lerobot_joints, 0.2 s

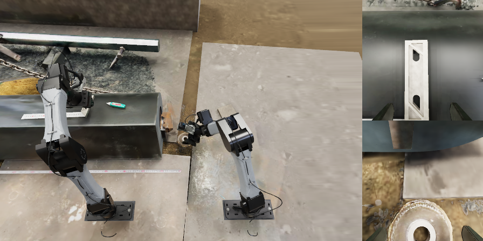R joints 21 137 72 3 -37 -52, 399 -33 27, 12 70 -70, 99 -14 4, 83. L joints 17 111 118 -77 5 16, 420 412 330, 34 1 -94, 0 -100 -1, 63. Camera -114 -36 1091, 50 2 -87, 0 -100 -3
{"right_j1.pos": 21.4, "right_j2.pos": 136.8, "right_j3.pos": 72.2, "right_j4.pos": 2.5, "right_j5.pos": -37.4, "right_j6.pos": -51.8, "right_grip.pos": 90, "left_j1.pos": 17.0, "left_j2.pos": 111.4, "left_j3.pos": 118.4, "left_j4.pos": -77.4, "left_j5.pos": 5.2, "left_j6.pos": 16.2, "left_grip.pos": 68}

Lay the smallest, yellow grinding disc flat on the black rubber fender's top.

{"right_j1.pos": 21.4, "right_j2.pos": 136.8, "right_j3.pos": 72.2, "right_j4.pos": 2.5, "right_j5.pos": -37.4, "right_j6.pos": -51.8, "right_grip.pos": 91, "left_j1.pos": 18.3, "left_j2.pos": 102.4, "left_j3.pos": 115.4, "left_j4.pos": -78.6, "left_j5.pos": 6.1, "left_j6.pos": 17.1, "left_grip.pos": 75}
